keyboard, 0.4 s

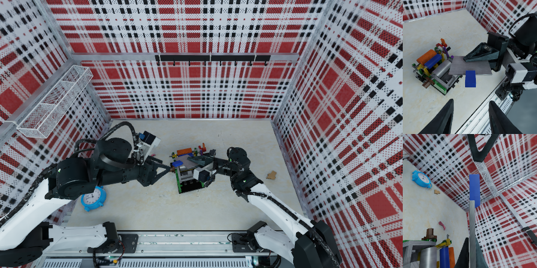R -40 578 358, -96 2 26, 13 -84 53, 3. L -126 505 290, 67 58 47, 71 -30 -64, 42. Camera 879, 0 76 65, 100 0 0

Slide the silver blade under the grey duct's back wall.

R> f1 x3 L> d1 f1 w1 x1
